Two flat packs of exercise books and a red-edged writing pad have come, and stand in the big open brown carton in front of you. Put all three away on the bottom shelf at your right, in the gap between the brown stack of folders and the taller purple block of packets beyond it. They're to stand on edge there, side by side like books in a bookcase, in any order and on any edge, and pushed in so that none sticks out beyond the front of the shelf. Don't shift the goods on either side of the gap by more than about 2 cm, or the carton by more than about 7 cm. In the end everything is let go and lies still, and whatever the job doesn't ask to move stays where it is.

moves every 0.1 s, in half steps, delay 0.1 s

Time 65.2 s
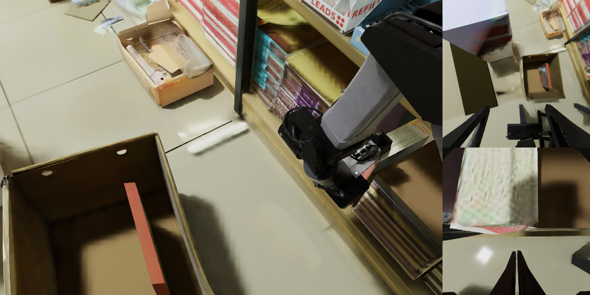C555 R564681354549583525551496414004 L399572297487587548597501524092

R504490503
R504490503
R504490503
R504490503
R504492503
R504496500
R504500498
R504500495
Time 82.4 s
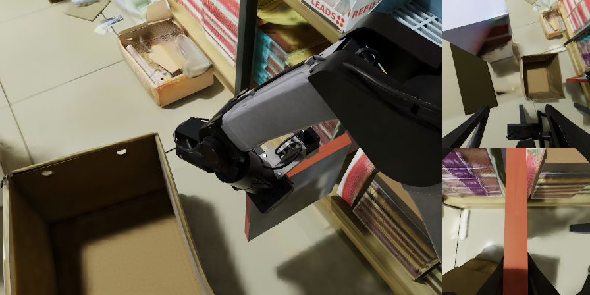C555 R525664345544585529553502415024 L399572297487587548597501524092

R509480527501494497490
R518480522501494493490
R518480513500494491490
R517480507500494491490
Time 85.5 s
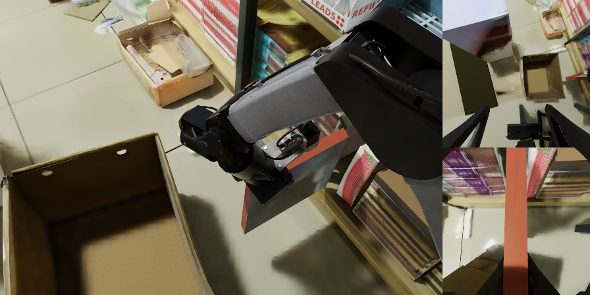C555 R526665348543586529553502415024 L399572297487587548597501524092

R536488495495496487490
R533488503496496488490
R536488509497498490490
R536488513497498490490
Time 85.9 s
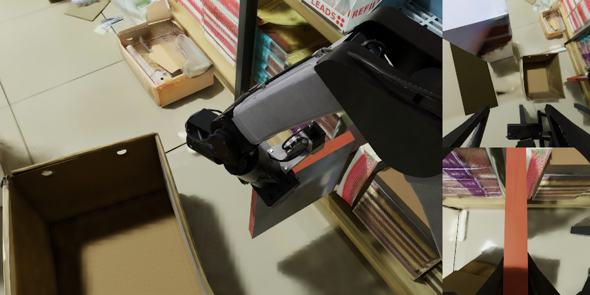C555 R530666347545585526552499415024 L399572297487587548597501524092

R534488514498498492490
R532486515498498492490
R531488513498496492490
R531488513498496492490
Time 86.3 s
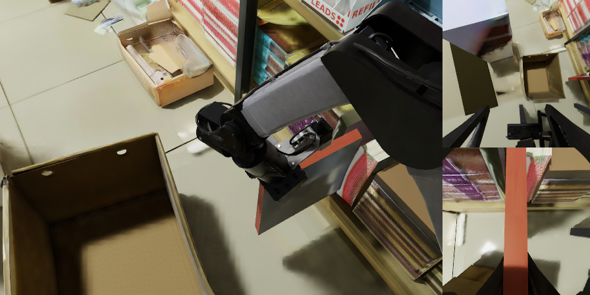C555 R533666349546585525551498414024 L399572297487587548597501524092

R524486508498496492490
R518484504500496491490
R513484500500494491490
R513484500500494491490
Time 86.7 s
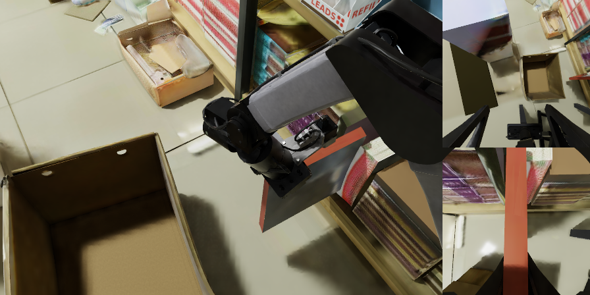C555 R535667351546585524550497414024 L399572297487587548597501524092

R513484500500494491490
R513484500500496491490
R513484500500496491490
R513484500501496493490
R513484500501496493490
R512484501501496493490
R513484500500496491490
R513484500500496491490
R513484500500496491490
R513484500500496491490
R513484500500496491490
R513484500500496491490
R513484498501496493490
R513486498501496493490
R511486499501498493490
R511486499501498493490
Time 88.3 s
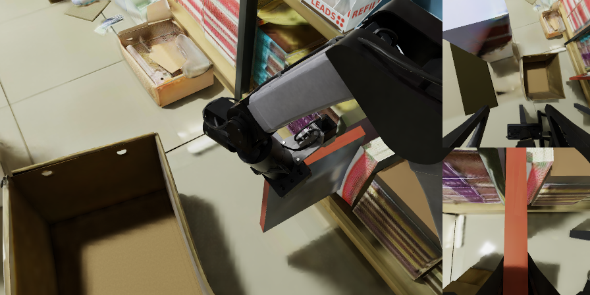C555 R535667351546585524551497414024 L399572297487587548597501524092

R511486499501498493490
R511486499501498493490
R511486499501498493490
R511486499501498493490
R510478515509498500490
R507470530519498506490
R512472537519498506490
R517472545521498505490
R529478557520500503490
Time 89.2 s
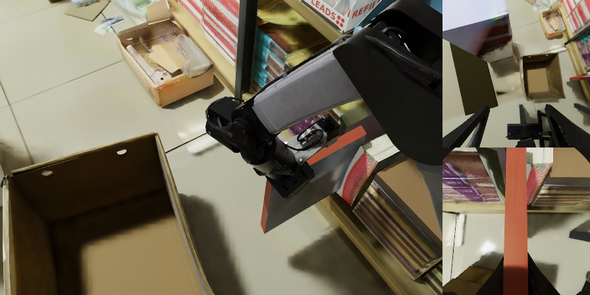C555 R536666351544586525553498415024 L399572297487587548597501524092

R543482566521502501490
R553486572521502501490
R542492564517500507490
R530494559515498512490
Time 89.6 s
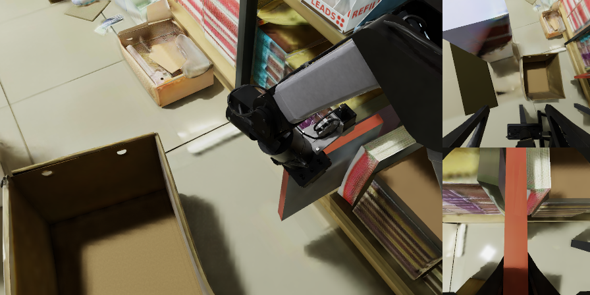C555 R545665357549583527551498414024 L399572297487587548597501524092

R524494560515496512490
R524494564516498514490
R525492566518498513490
R521500563518498513490
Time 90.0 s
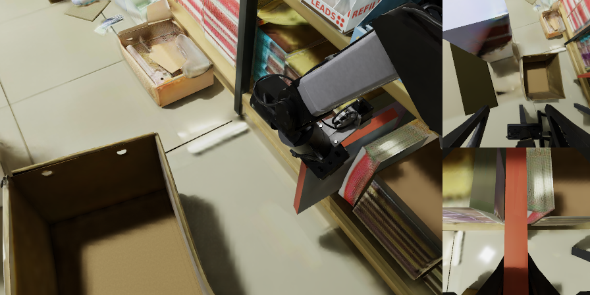C555 R555667362549583527551497414023 L399572297487587548597501524092

R517506559515496512490
R508520546513496511490
R500536536510496511490
R491544527508498512490
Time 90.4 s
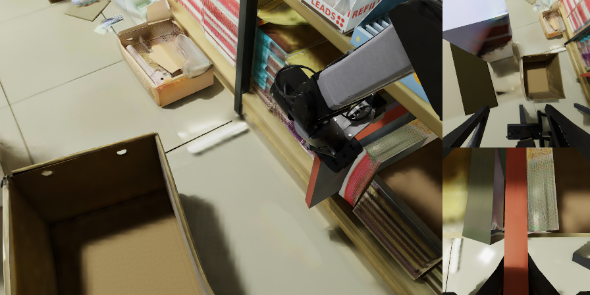C555 R561668365549583527552497414023 L399572297487587548597501524092

R484552522506498512490
R480548515506500515490
R479542511504500516490
R479534511505500518490
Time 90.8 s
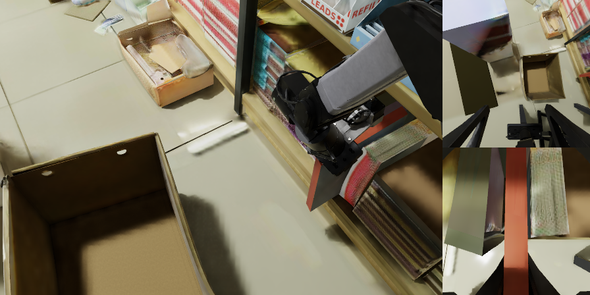C555 R561671365550583526552496415023 L399572297487587548597501524092

R480530513505500518490
R480528513506500517490
R480528513506500515490
R480528513506502515490
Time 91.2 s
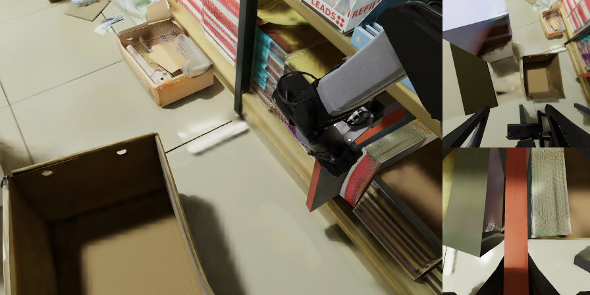C555 R561672365549583527553496415023 L399572297487587548597501524092

R480526513506502515490
R480526513506502515490
R480526513506502515490
R480526513506502515490
R480526513506502515490
R480526513506502515490
R480526513506500515490
R481524512504500516490
R471518513505502527538
R458510515505502540538
R445510494500502536530
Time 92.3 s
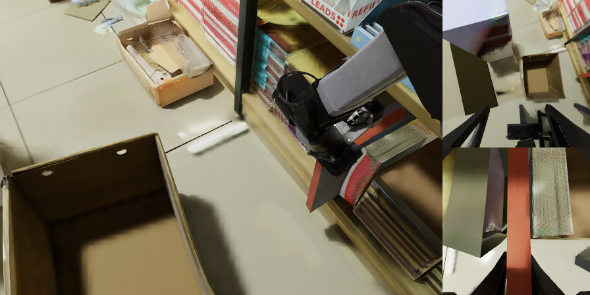C555 R560672366547584527553498415044 L399572297487587548597501524092

R436504468493502526500
R414492463497502520500
R398488456498502517500
R402494449497504511500
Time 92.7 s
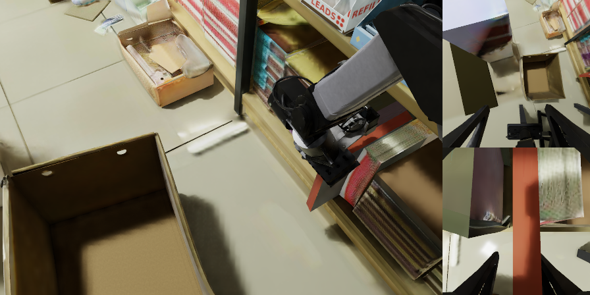C555 R555674362543587525553499415060 L399572297487587548597501524092

R415504445496508505500
R440518450496508502500
R458532454496508497500
R479532468500508496500
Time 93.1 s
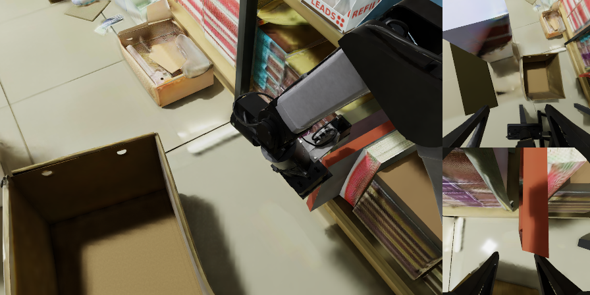C555 R542674355542587526554499416060 L399572297487587548597501524092

R487524484504506494500
R488512495505506497500
R488506499
R487502497
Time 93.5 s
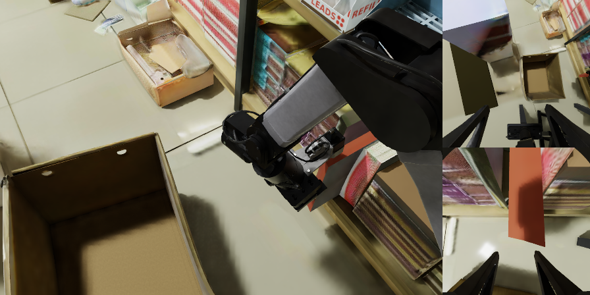C555 R541678353546585526552498415060 L399572297487587548597501524092

R488502495
R488504495
R487504493
R487504493
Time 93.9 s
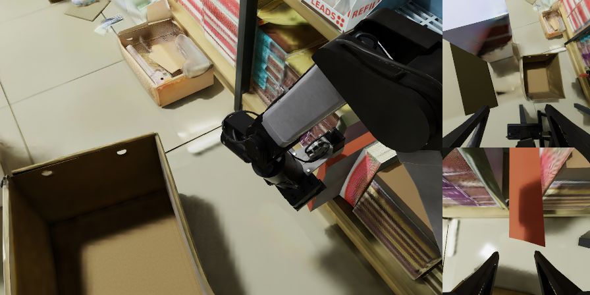C555 R541678353547584527552499414060 L399572297487587548597501524092

R487504493
R487504493
R487504493
R490504494
R493504495
R497504495
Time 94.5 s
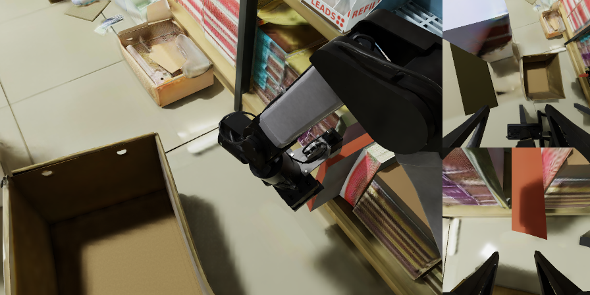C555 R540677353546584527552499414060 L399572297487587548597501524092

R497504495
R497504495
R497504495
R497504495
R498504496
R496504497
R496504497
R496504497
R496502497
R496502497
R496502497
R496502497
R504506495496498505460
R513510495496496505460
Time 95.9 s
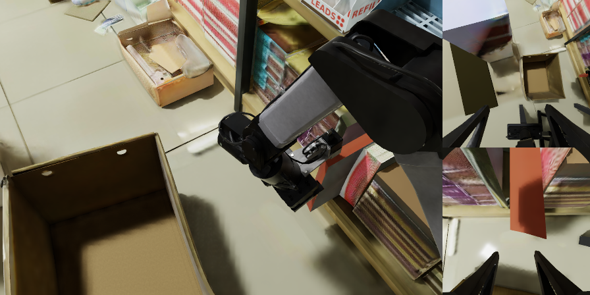C555 R540678353546585526551499414042 L399572297487587548597501524092

R522516495495498503466
R528522497496498502486
R525520505499498503494
R524520508
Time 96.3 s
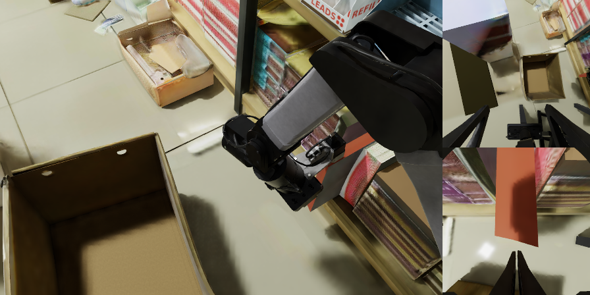C555 R542679351546585524551497414005 L399572297487587548597501524092

R522520509
R524518512
R530514518503498501500
R534510523
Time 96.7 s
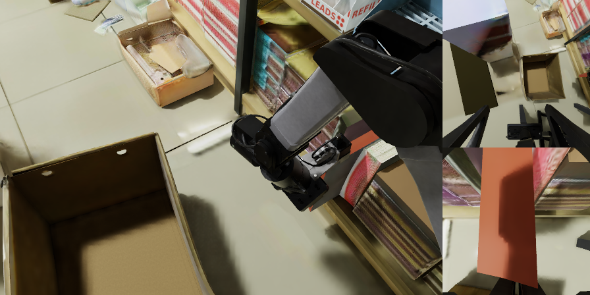C555 R546681352546585524551496414004 L399572297487587548597501524092

R541504531506498499500
R548498536508496498500
R555490546510496497500
R561482557514496497500
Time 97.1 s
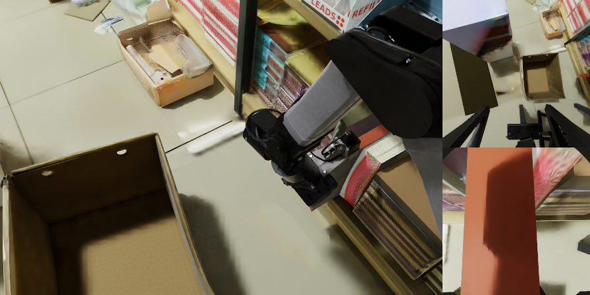C555 R551683355545586523551496414004 L399572297487587548597501524092

R566474567517498498500
R567470573519498497500
R563466575519496497500
R562464576520494499500
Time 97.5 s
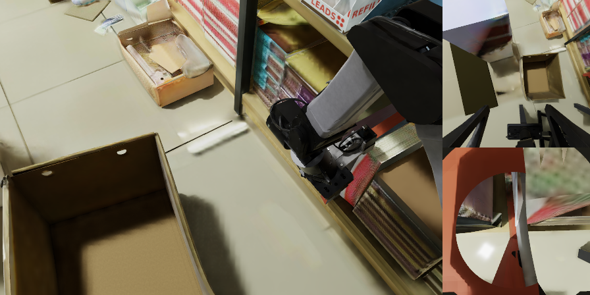C555 R560684360545586522550496413004 L399572297487587548597501524092

R555466571520494499500
R548466567521494498500
R530464559521496498500
R518464549521496496500
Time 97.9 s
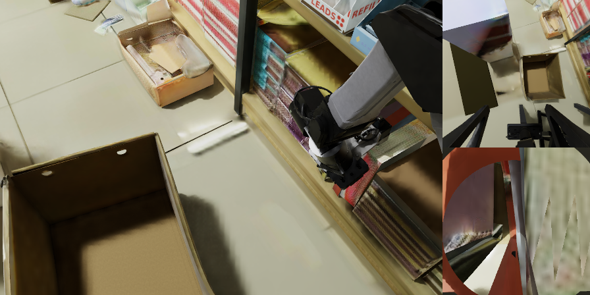C555 R567684364544587522551496414004 L399572297487587548597501524092

R493462522514496497500
R470460499509496500500
R456464493511498499500
R447468489511500499500
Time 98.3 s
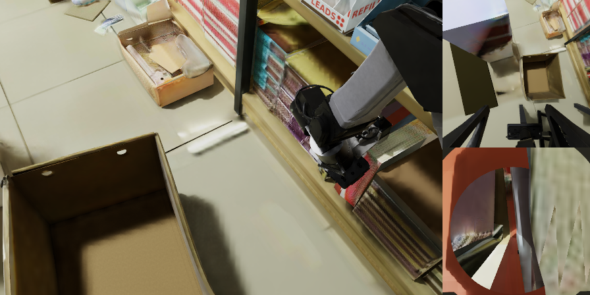C555 R564683363544587523553495415004 L399572297487587548597501524092

R458478492511504499500
R470484499511506499500
R486484512513506498500
R496484513510506497500
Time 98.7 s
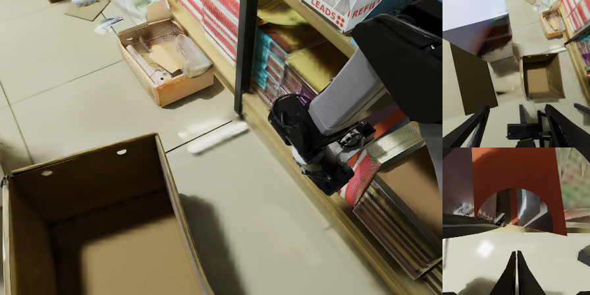C555 R557683360544587523553496416004 L399572297487587548597501524092

R504486512509504495500
R506488512507504496500
R506488512507502496500
R506488512507500496500
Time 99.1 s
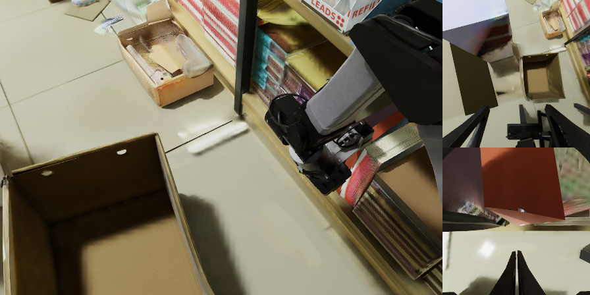C555 R556683360544587523552497415004 L399572297487587548597501524092

R506488512507500496500
R506488512507500496500
R506488512507500496500
R506488512507500496500
R506488512507500496500
R504490512507500496500
R503490510506500499500
R500492509
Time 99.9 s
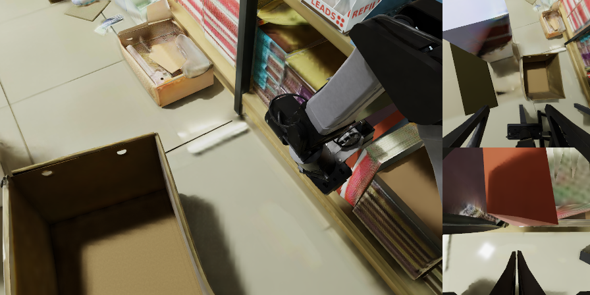C555 R557682360545586524552497414004 L399572297487587548597501524092

R500494509
R500494509
R500494509
R499494507
R499494507
R499494507
R497494508
R497494508
R497494508
R498494505
R496494506
R482476505508500498540
R468456503513500495540
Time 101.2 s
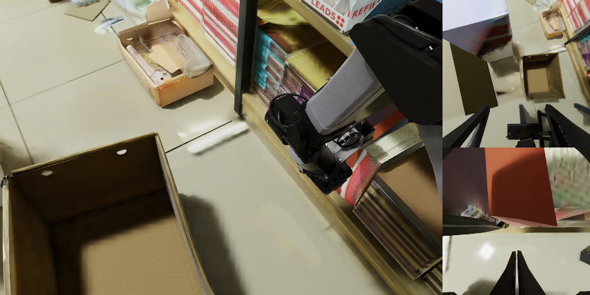C555 R557682361546585525552497414023 L399572297487587548597501524092

R442430487514500493540
R422406475514498493540
R419390465515500490540
R431386454512502485521
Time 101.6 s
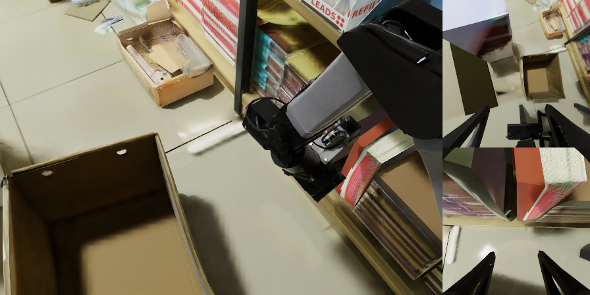C555 R547674358547582531555500416079 L399572297487587548597501524092

R454398450509506482506
R469410448503506480500
R485426454502508483500
R493438461501508484500
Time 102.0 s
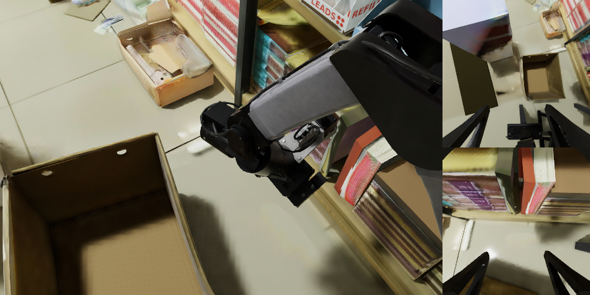C555 R535661352552577537557501418092 L399572297487587548597501524092

R502454474499506489500
R508464485499506494500
R509474491
R506476495
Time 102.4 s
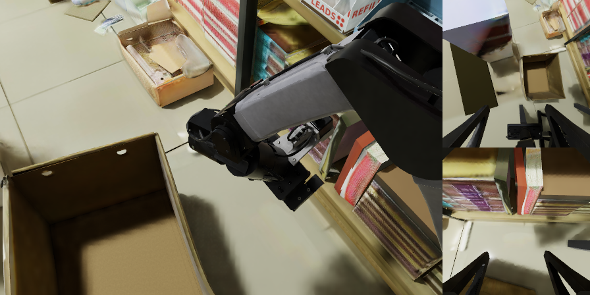C555 R535658349555575535555499416092 L399572297487587548597501524092

R503476496
R503478496
R502478499
R502478499
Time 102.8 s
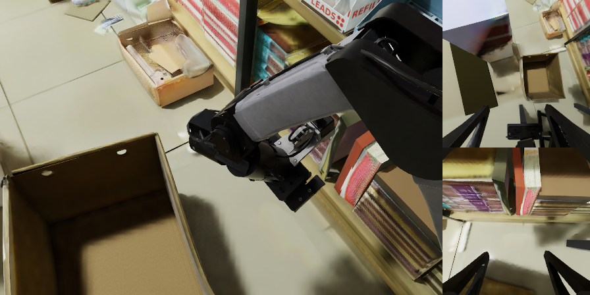C555 R535658349556575535554498416092 L399572297487587548597501524092

R502478499
R502478499
R502478499
R502478499
R500480500
R500484500
R500492500
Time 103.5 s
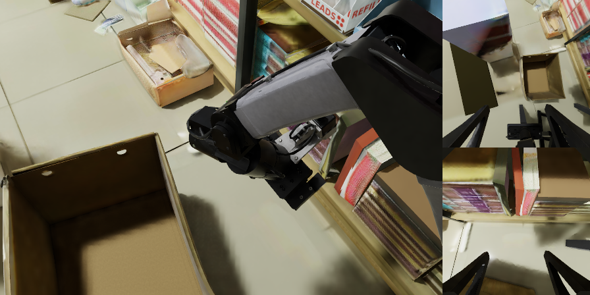C555 R535656349556575535554499416092 L399572297487587548597501524092

hold
hold
hold
hold
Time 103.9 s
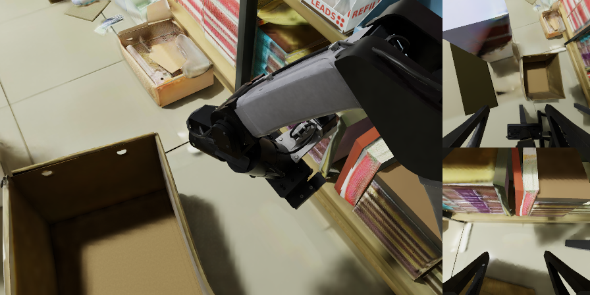C555 R536655349556575535554499416092 L399572297487587548597501524092

hold
hold
hold
hold
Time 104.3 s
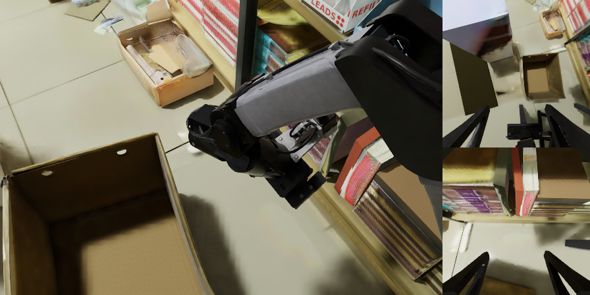C555 R535655349556575535554499416092 L399572297487587548597501524092

hold
hold
hold
hold
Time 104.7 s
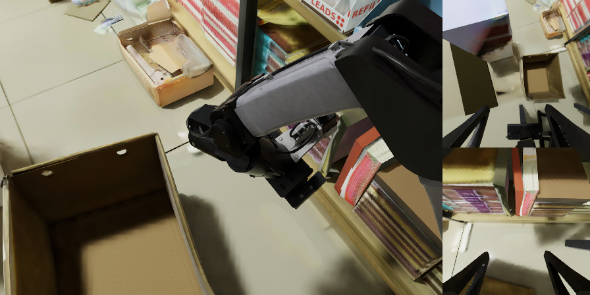C555 R536655349556575535554499416092 L399572297487587548597501524092

hold
hold
hold
hold
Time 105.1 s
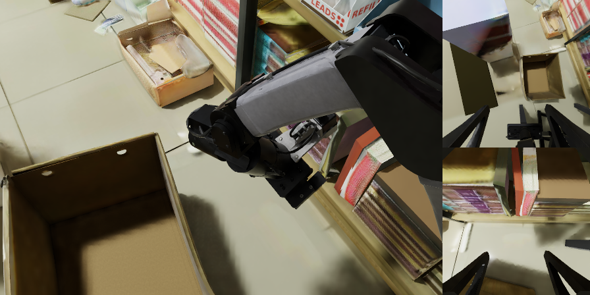C555 R536655349556575535554499416092 L399572297487587548597501524092

done
